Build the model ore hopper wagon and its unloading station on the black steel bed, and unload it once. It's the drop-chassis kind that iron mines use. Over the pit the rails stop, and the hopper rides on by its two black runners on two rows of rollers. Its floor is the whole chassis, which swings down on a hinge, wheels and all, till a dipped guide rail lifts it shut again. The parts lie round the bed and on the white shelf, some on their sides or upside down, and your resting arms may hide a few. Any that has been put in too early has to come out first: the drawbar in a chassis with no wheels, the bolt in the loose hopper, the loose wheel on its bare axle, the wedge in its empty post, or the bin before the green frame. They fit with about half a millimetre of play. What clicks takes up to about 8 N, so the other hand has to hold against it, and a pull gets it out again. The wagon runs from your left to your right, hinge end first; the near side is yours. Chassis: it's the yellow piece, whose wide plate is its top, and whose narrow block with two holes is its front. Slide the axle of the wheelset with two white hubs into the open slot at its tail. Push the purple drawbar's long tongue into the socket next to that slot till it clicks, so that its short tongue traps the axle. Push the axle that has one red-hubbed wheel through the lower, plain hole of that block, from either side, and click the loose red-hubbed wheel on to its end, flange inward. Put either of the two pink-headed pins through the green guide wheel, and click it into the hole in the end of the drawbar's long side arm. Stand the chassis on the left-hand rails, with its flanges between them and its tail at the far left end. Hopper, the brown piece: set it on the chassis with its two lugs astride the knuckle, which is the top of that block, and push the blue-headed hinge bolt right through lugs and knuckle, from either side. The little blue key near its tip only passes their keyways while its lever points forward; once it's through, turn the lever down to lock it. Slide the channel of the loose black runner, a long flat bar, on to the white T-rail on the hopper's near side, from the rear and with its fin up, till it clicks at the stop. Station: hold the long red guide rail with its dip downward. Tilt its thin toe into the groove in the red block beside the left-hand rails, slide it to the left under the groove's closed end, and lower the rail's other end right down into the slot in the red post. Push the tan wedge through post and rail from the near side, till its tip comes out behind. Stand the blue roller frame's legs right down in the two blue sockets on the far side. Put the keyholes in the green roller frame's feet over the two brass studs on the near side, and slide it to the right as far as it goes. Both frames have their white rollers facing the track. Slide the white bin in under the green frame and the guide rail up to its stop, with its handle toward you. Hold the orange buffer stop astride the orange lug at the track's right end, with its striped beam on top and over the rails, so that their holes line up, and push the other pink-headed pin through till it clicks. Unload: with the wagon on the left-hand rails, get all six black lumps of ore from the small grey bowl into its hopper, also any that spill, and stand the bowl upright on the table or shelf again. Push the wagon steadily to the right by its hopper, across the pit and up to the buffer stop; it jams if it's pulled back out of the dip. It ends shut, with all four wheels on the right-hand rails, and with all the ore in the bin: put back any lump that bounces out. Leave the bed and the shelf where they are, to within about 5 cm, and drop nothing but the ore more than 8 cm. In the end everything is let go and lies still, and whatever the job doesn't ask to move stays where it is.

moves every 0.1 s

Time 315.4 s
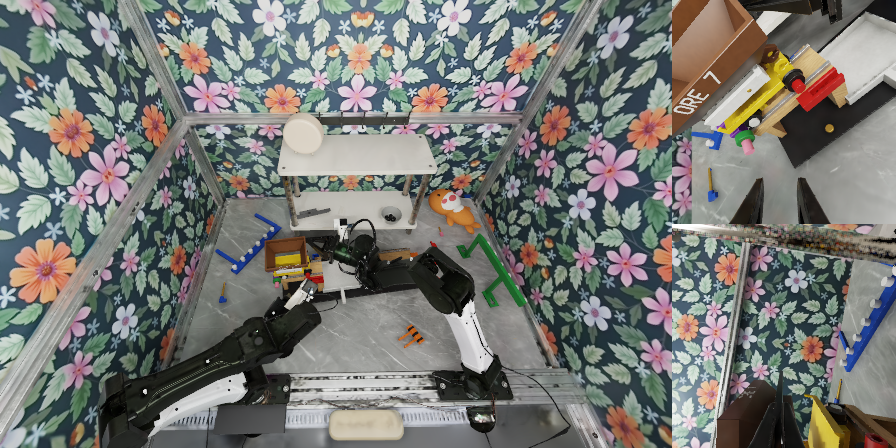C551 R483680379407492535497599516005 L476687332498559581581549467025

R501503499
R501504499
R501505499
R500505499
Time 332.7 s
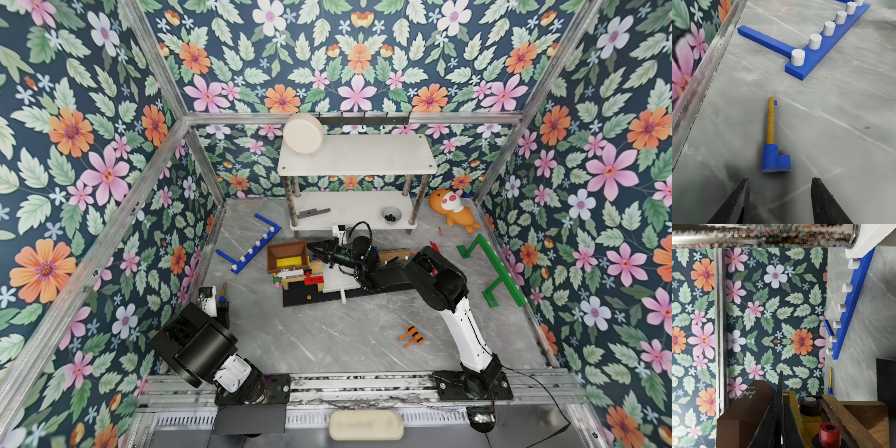C551 R483689380406499533499600500005 L412719341495554584600499507044

L492503505499496500500
L492503506499496501500
L492502507499496501500
L491501507499496501500
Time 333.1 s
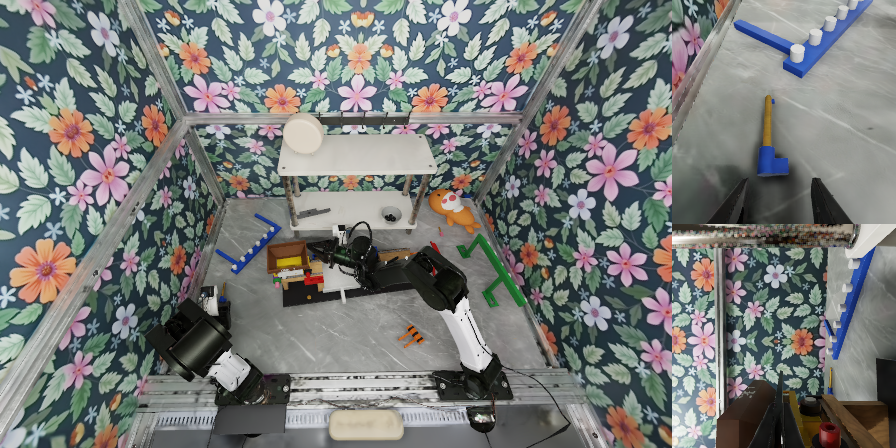C551 R483689380406499533499600500005 L413721343495554584600498507044

L490501507499496501500
L490501508500496501500
L490500509500497502500
L489499509500497502500
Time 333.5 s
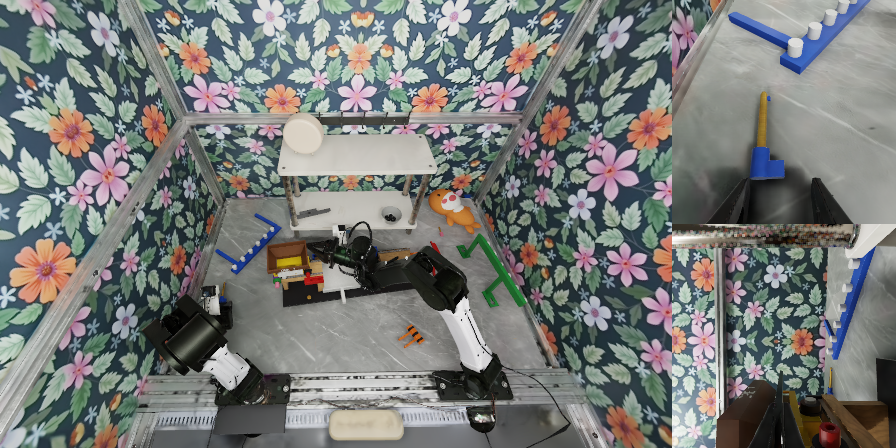C551 R483689380406499533499600500005 L414723343496555583600497507044

L488498510500496503500
L488499510500496502500
L490500510500497501500
L489499508500497501500
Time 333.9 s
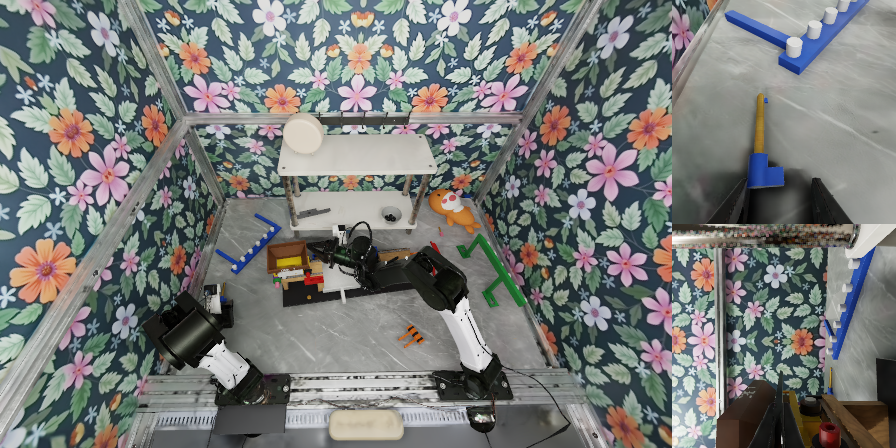C551 R483689380406499533499600500005 L414724345497555583600497506044

L489498506500496501500
L490498505500496501500
L490498504500496501500
L490498504499497502500
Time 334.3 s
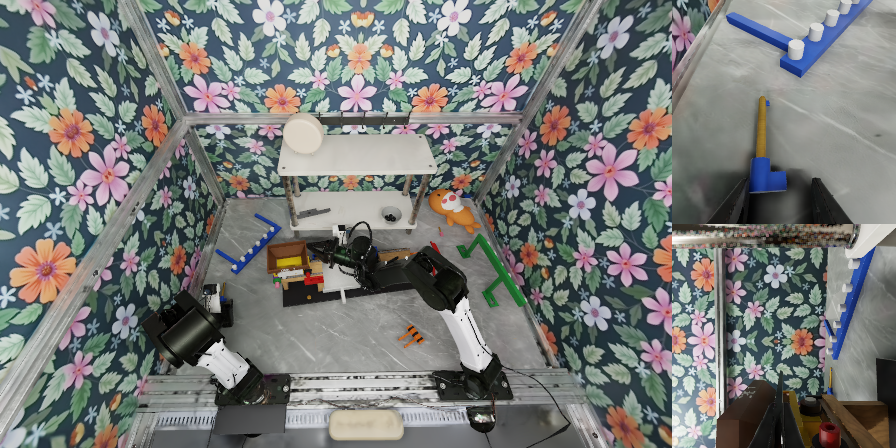C551 R483689380406499533499600500005 L413724345496555583600497507044

L491498504499497502500
L492498503499497501500
L495499501
L497500500
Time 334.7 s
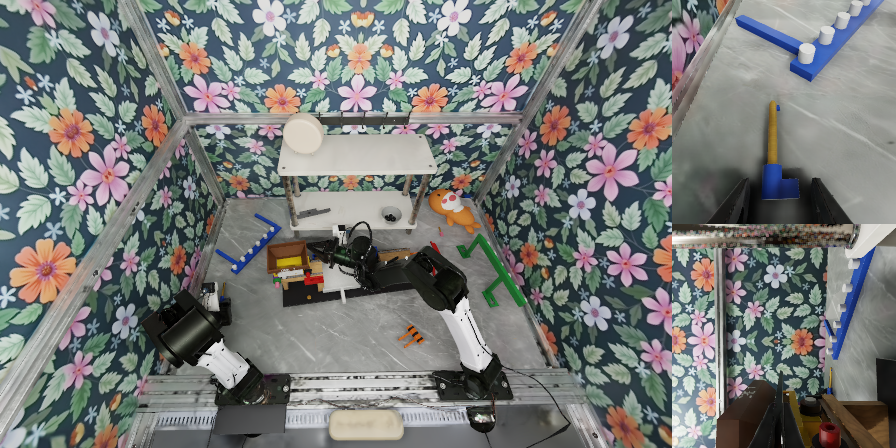C551 R483689380406499533499600500005 L411724346494556583600498509044

hold
hold
hold
hold
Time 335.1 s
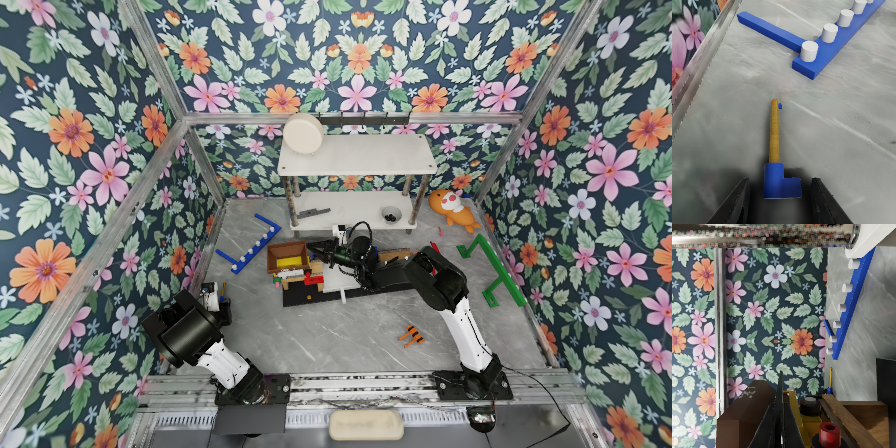C551 R483689380406499533499600500005 L411724346494556582599497510044

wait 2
L500497501
L500496502
L500496501
L500498501
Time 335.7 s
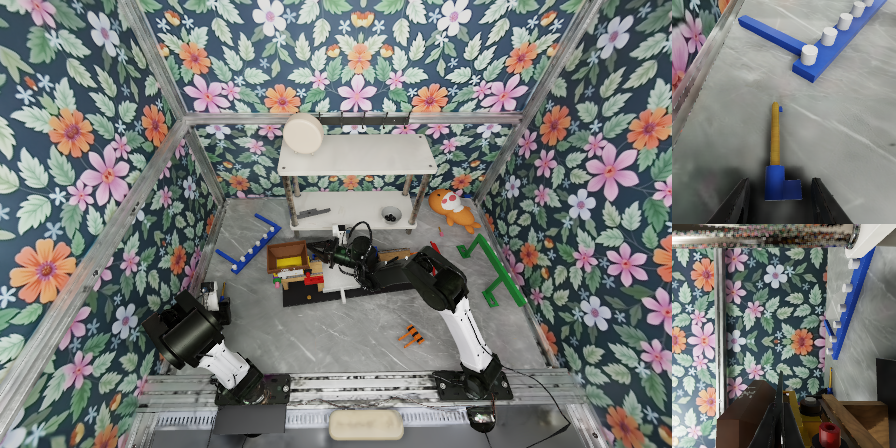C551 R483689380406499533499600500005 L411723346493556583600498510044

hold
hold
L501500500500500500464
L501500500500500500464
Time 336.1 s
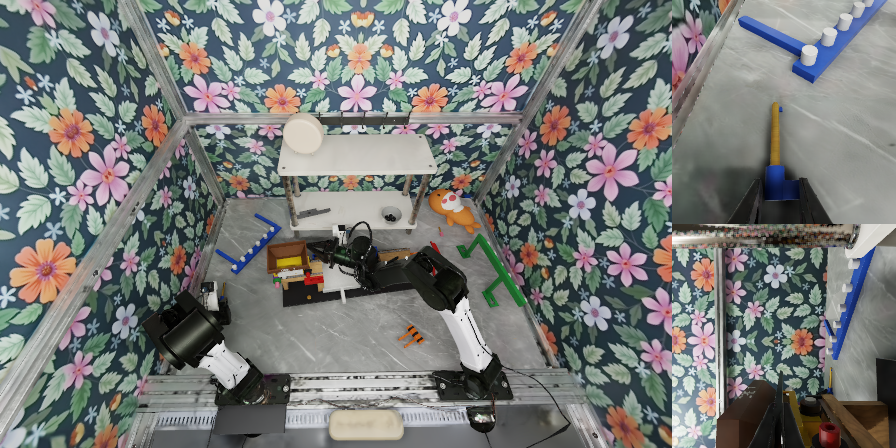C551 R483689380406499533499600500005 L411723346493556583600498510025

L501500500500500500481
L500500500500500500487
L500500500500500500487
L500500500500500500487
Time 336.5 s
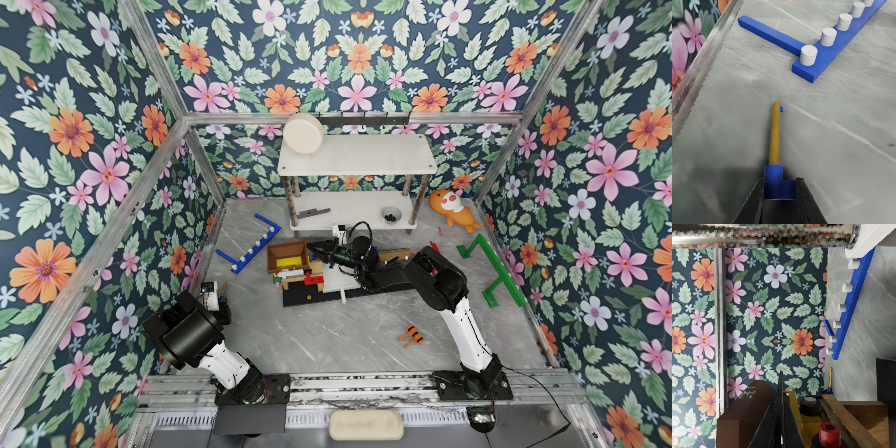C551 R483689380406499533499600500005 L411723346493556583600498509023

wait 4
L506500494496500495490
L511500488492499490490
L516495485491498490490
L518492485491497491490
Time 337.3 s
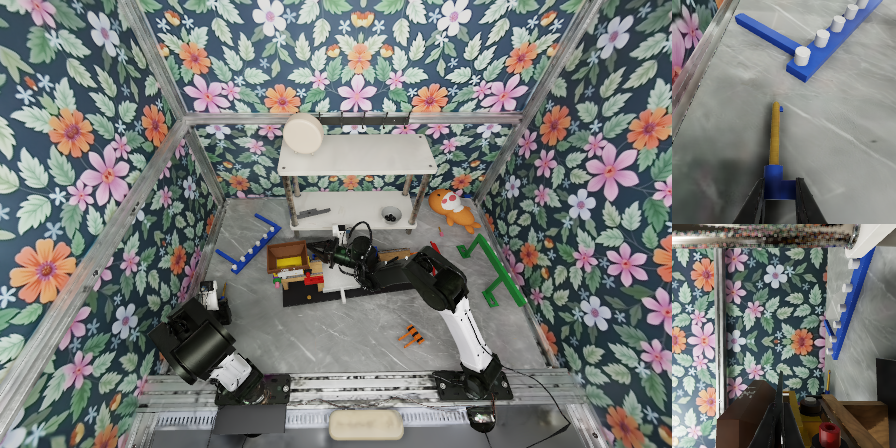C551 R483689380406499533499600500005 L413720345495559581599494510023

L522491484493496493490
L525493483493496494490
L527497481493496494490
L530503478492496493490
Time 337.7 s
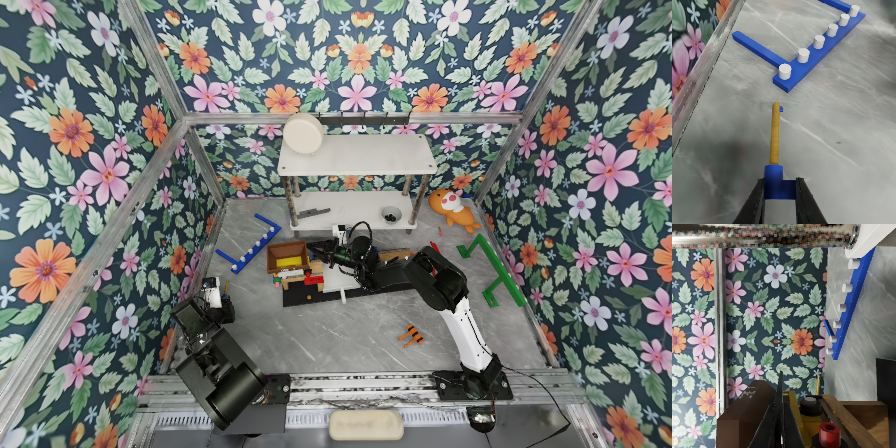C551 R483689380406499533499600500005 L419711343493559580599495512023

L529506477491495492490
L528506477491495493490
L525505477491494494490
L523506477491493495490
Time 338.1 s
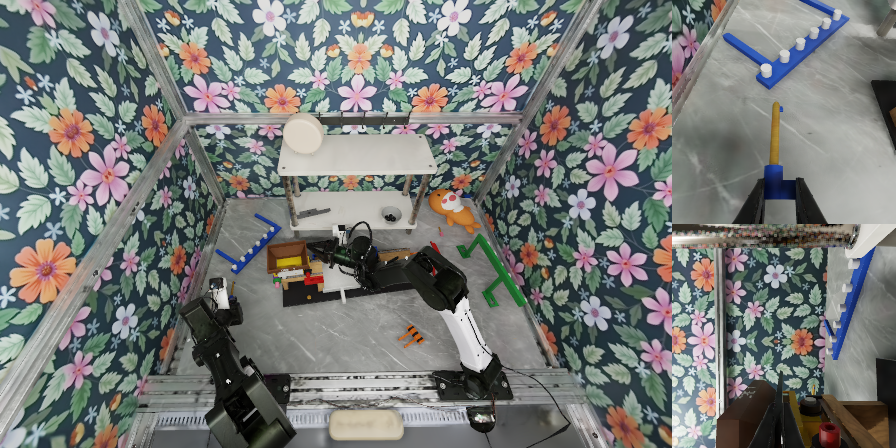C551 R483689380406499533499600500005 L426706340492560580599495514023

L520507477491492496490
L517507477490491497490
L514501480492491499490
L512494483495491501490
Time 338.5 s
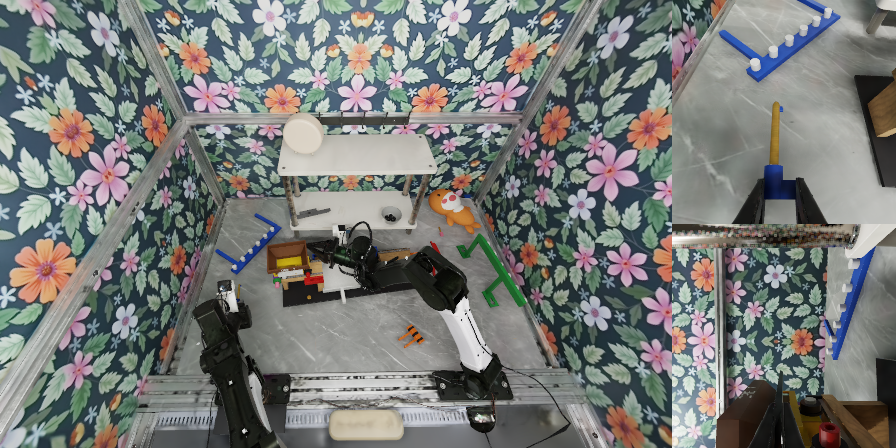C551 R483689380406499533499600500005 L434704335488562578598497517023

L509486490499493502490
L507477496503494504490
L504477499504495504490
L504478500504495503490
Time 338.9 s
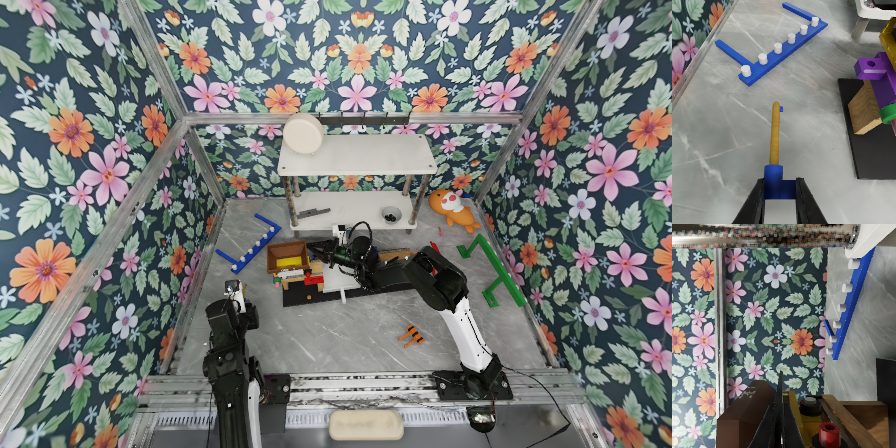C551 R483689380406499533499600500005 L439698334487559580599499517023

L502480499504495502490
L501481499504495502490
L502482499504496502490
L502483500503496502490
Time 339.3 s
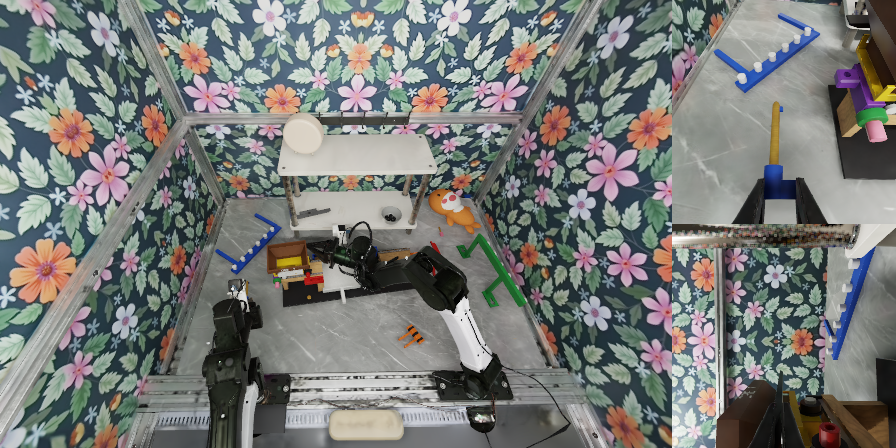C551 R483689380406499533499600500005 L443695334487557581599500516023

L502483500503496502490
L500484500504496501490
L499485500504495501490
L499485500504496501490
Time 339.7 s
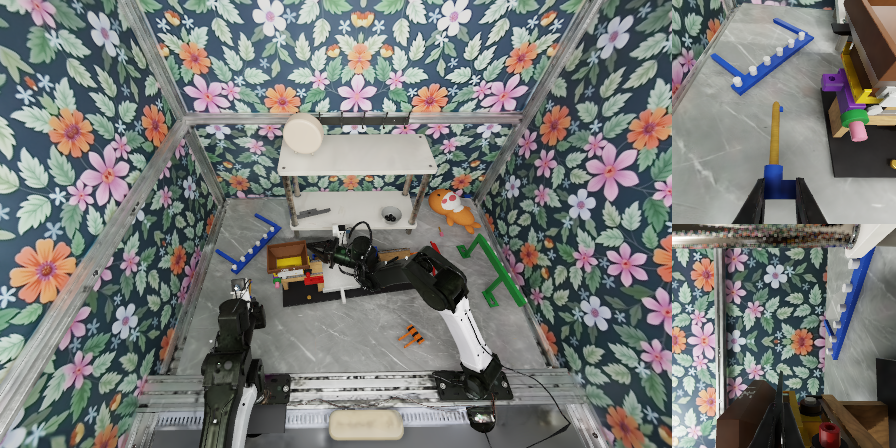C551 R483689380406499533499600500005 L445693334487556582599500516023

L500485500503496501490
L500485501504497501490
L499485501504496501490
L498487501503496501490
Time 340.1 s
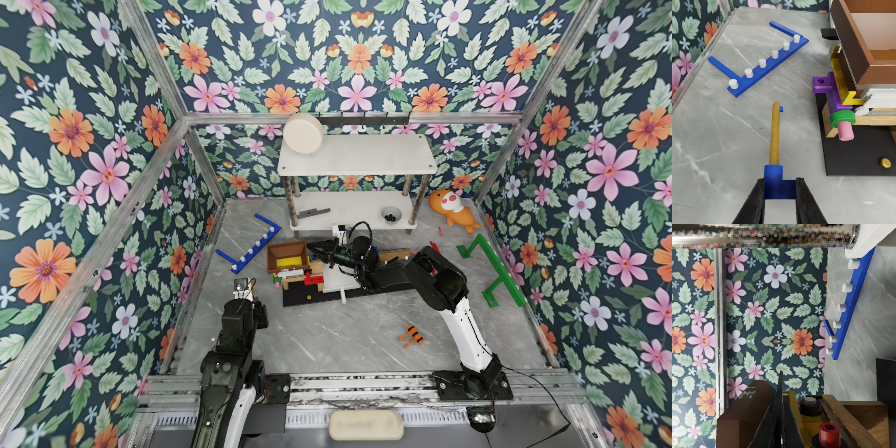C551 R483689380406499533499600500005 L447691333488556582599500515023

L498486501503496501490
L498487501503496501490
L498488501503496501490
L499489500502496501490
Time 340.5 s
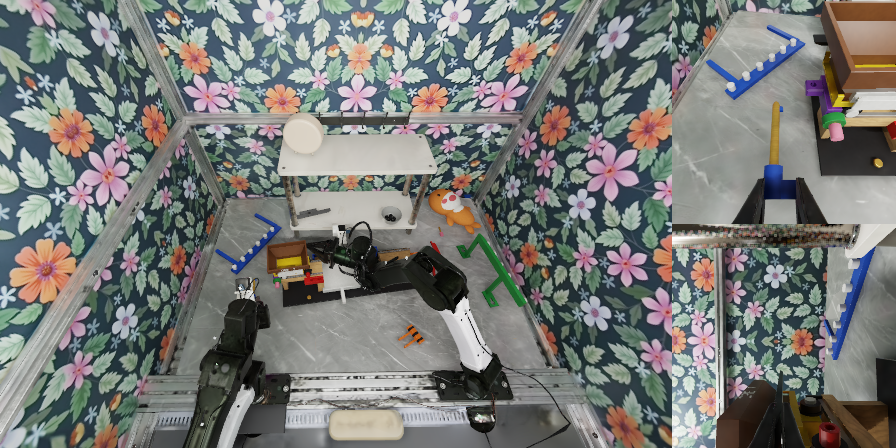C551 R483689380406499533499600500005 L449689333488555583599499514023

L499489501502497501490
L500488502502498501490
L499490502502497501490
L499491502502497501490
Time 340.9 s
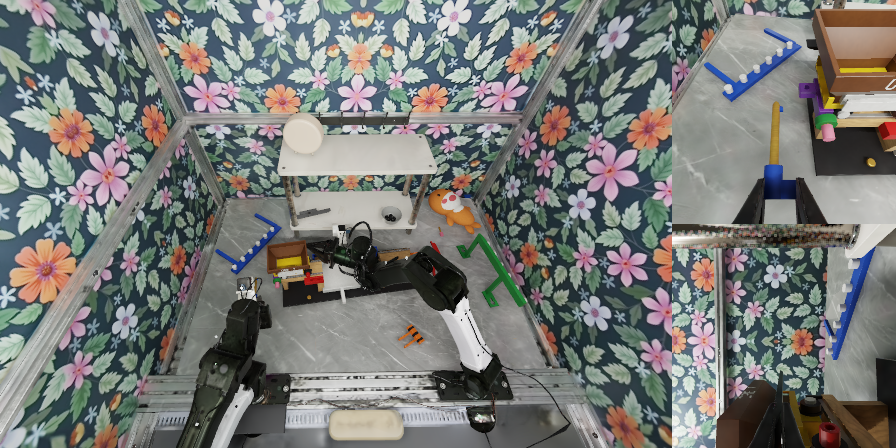C551 R483689380406499533499600500005 L451688333490554584599499513023

L499491501502497501490
L497491501502496501490
L497491501501496501490
L497491501501496501490
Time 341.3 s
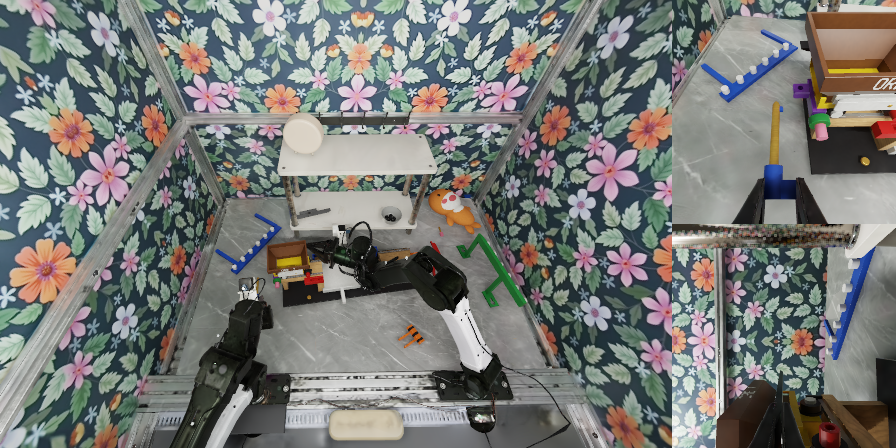C551 R483689380406499533499600500005 L452687332490554584599499512023

L497491501501496501490
L497491501502496501490
L497492501501496502490
L497492501501496502490
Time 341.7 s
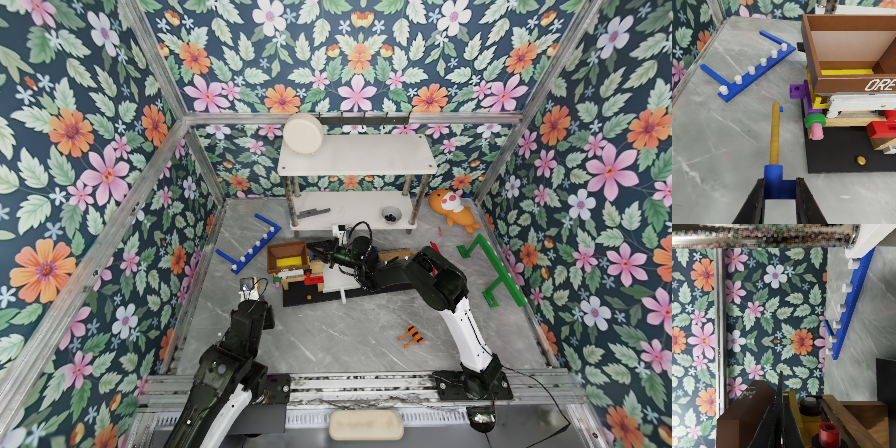C551 R483689380406499533499600500005 L453686332491554584599499512023

L497492501501496502490
L496492501502495501490
L496492501502495501490
L496491501501496501490
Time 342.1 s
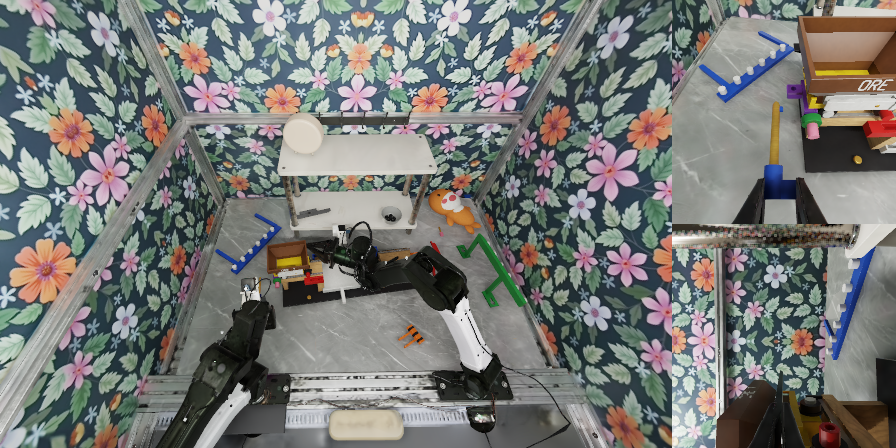C551 R483689380406499533499600500005 L454686332491553584599498512023

L496491501501496502490
L497491501501496502490
L498493501501496502490
L497493501501496502490
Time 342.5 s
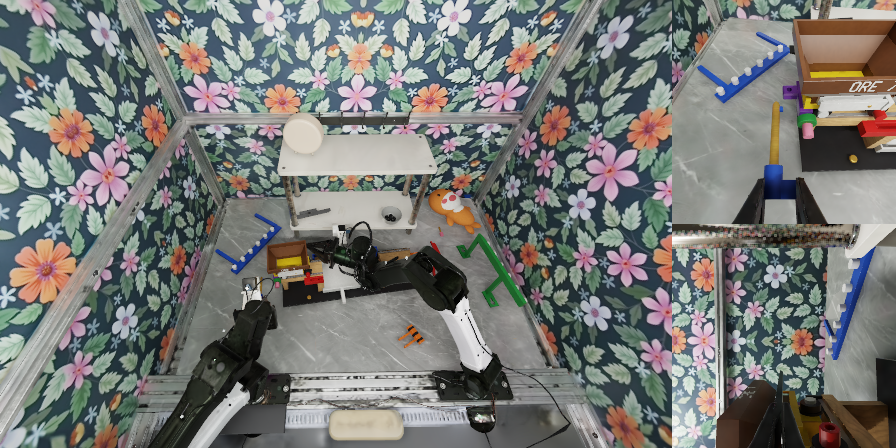C551 R483689380406499533499600500005 L455685331491554584599498512023

L496492501501495502490
L496492501502495502490
L497492501501495502490
L496493501501495502490
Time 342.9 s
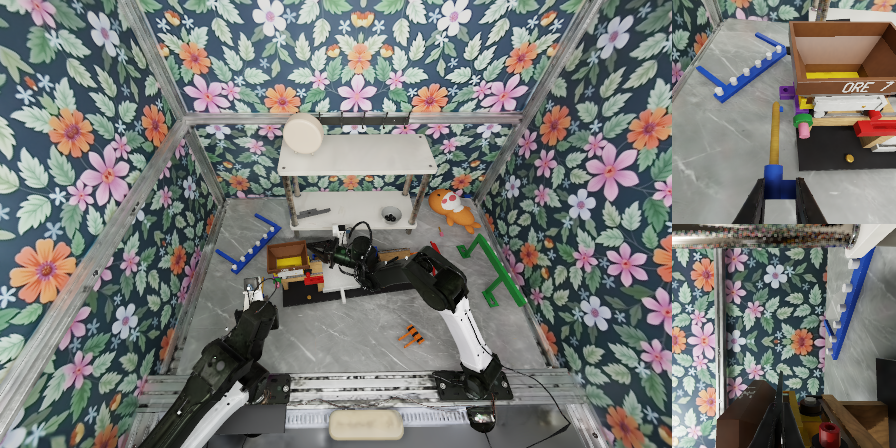C551 R483689380406499533499600500005 L456684331491553584599498512023

L495492501501495502490
L495492501502495502490
L496492501502496502490
L497493501501496502490
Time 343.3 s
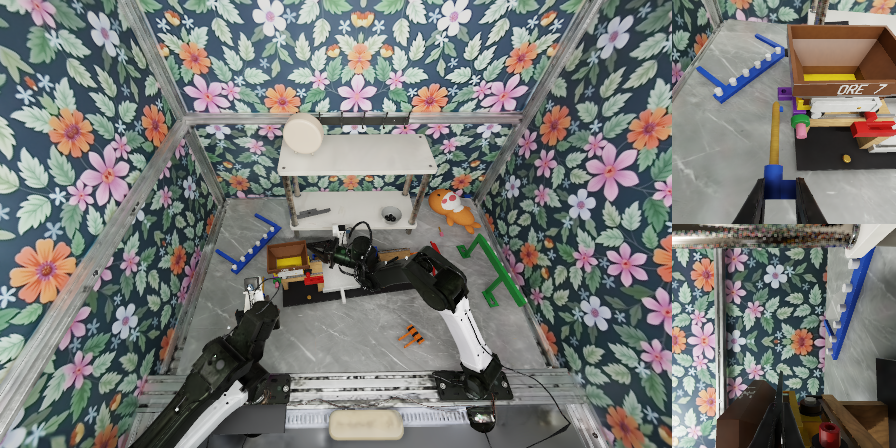C551 R483689380406499533499600500005 L457683331491553584599497512023

L497493501501496503490
L498493501501496503490
L494493500501493503490
L489492499502491503490
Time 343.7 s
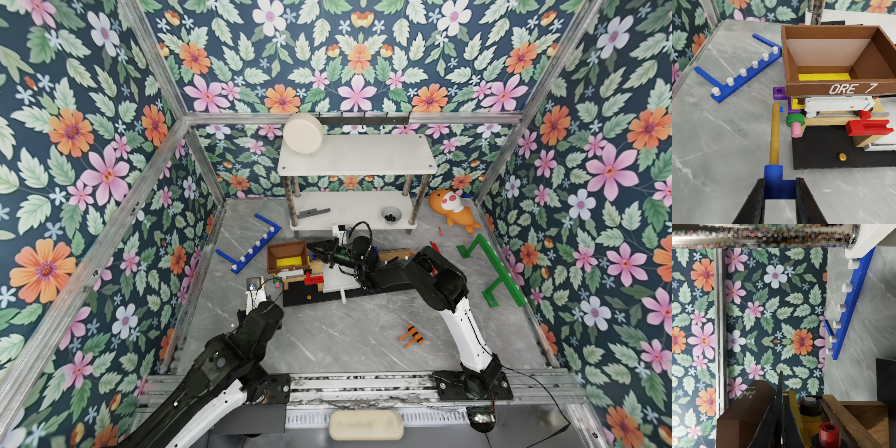C551 R483689380406499533499600500005 L458682330491553584599498512023

L485491498503488504490
L483491496503487505490
L489487495504487505490
L493484495504487505490
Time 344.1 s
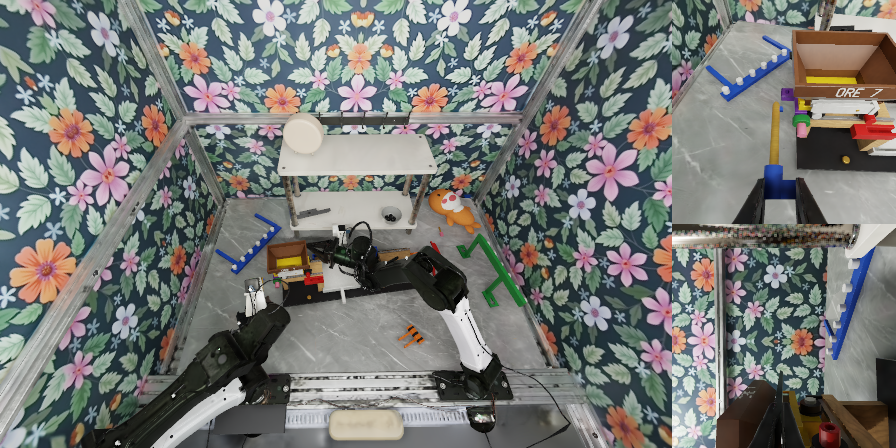C551 R483689380406499533499600500005 L459680329486553584598498517023

L507480498506489500490
L515479502508490495490
L521479504509492492490
L525487505507495495490
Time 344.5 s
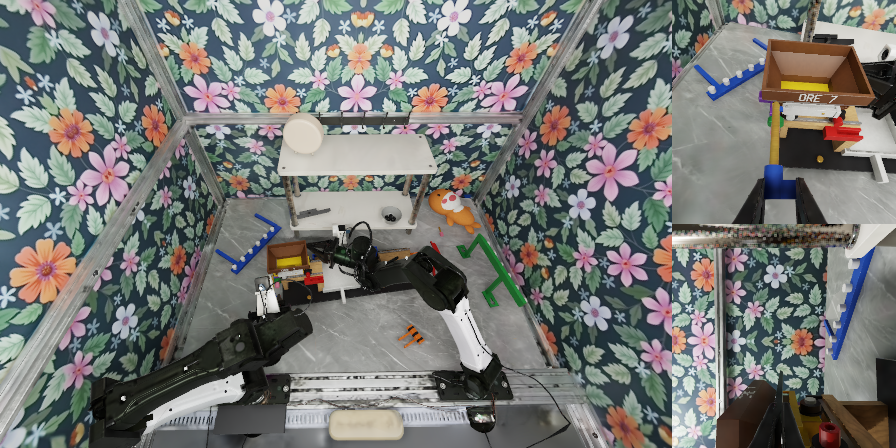C551 R483689380406499533499600500005 L468676329488552585598491519023

L529493505504498498490
L533499506502501502490
L524498506502501502490
L523499510504499499490
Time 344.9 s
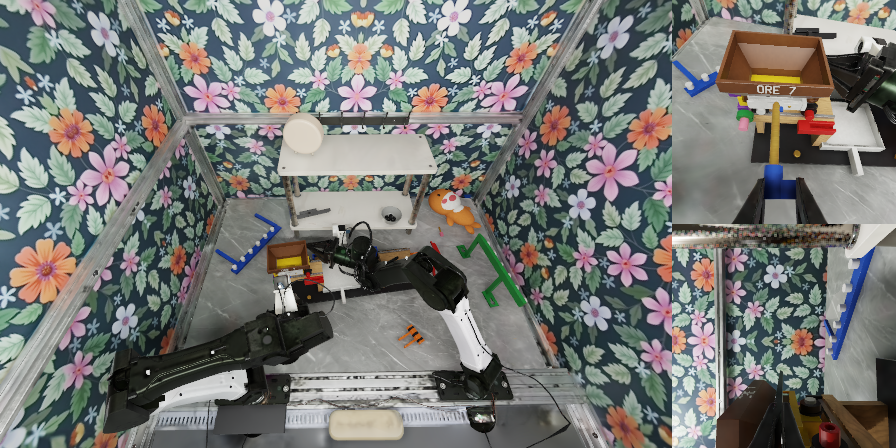C551 R483689380406499533499600500005 L478677330491553584598492516023

L522501512505498497490
L523502513505498496490
L521503513505499497490
L514502510505499498490
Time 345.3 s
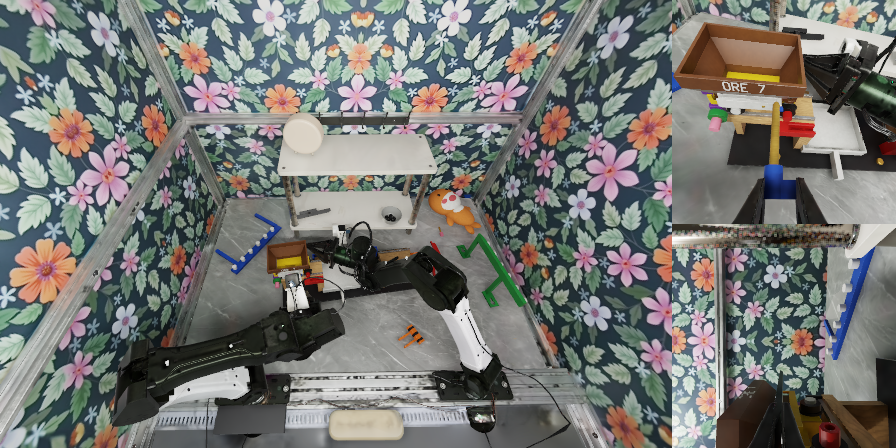C551 R483689380406499533499600500005 L486679333494552585598486516023

L509504508504499500490
L505508507503499504490
L502512507502499507490
L500513506501499508490
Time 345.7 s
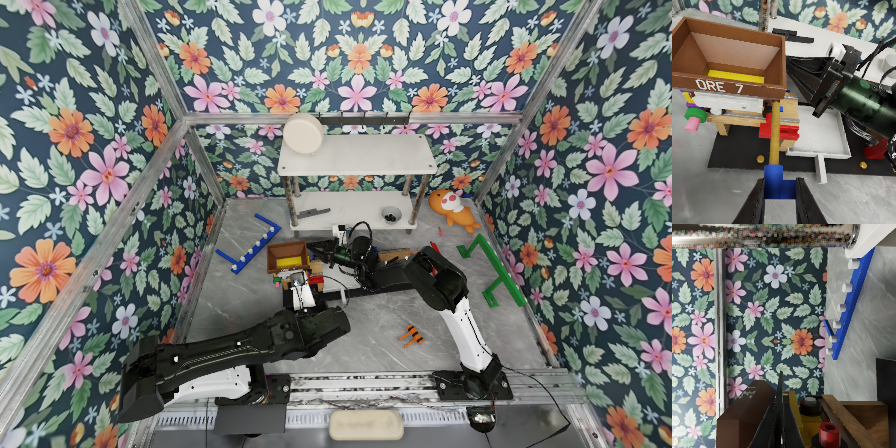C551 R483689380406499533499600500005 L490679334496550586597481515023

L498513505501499508490
L497513506501499508490
L497514505501499509490
L496512505501499509490
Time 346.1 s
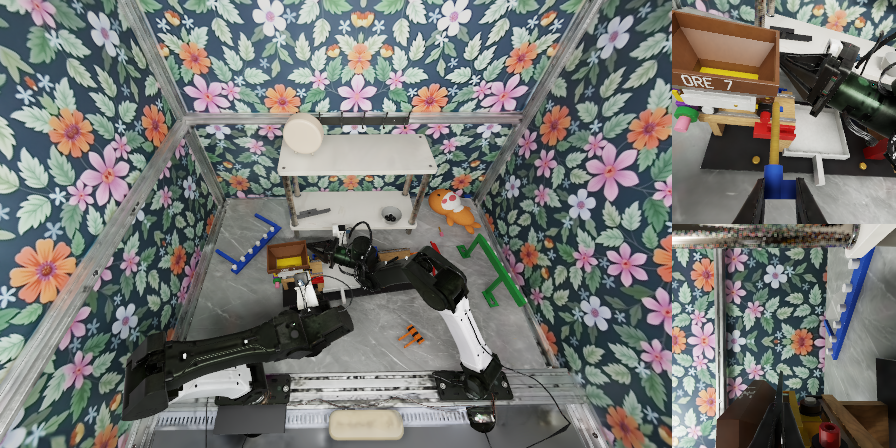C551 R483689380406499533499600500005 L492681335496550586597482515023

L494510503501499509490
L492508503501499508490
L491508502501499508490
L490508502500499508490
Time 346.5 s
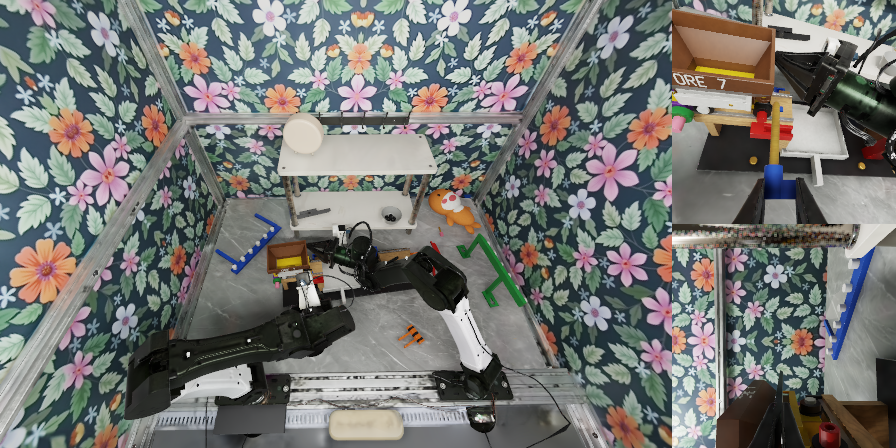C551 R483689380406499533499600500005 L493682336496550587597482515023

L490508502500499508490
L491506501500499508490
L494504501501499506490
L496501501501499504490
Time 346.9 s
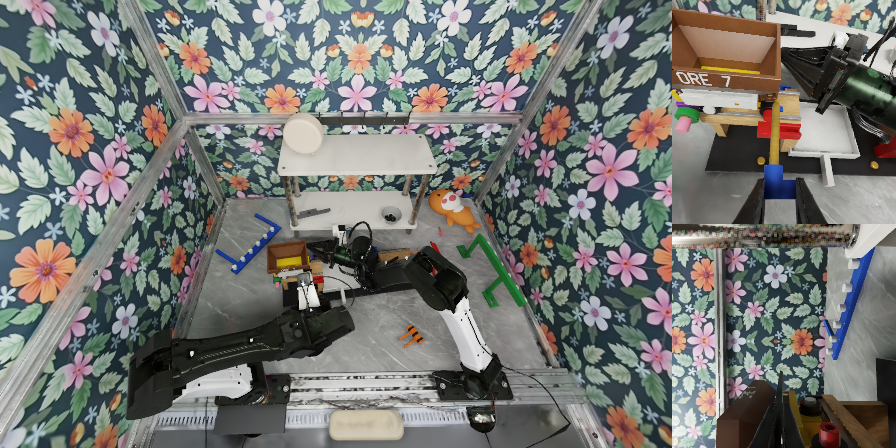C551 R483689380406499533499600500005 L491684336494550586598487515023

L496500500501499502490
L497499500
L498499500
hold
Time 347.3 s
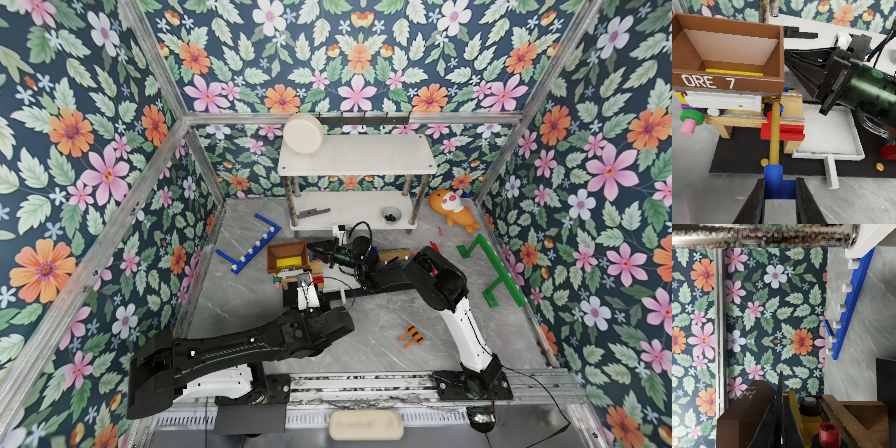C551 R483689380406499533499600500005 L490684336492550586598489515023

hold
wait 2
L503508503499500502490
L505515505499499504490
L505516505499500504490
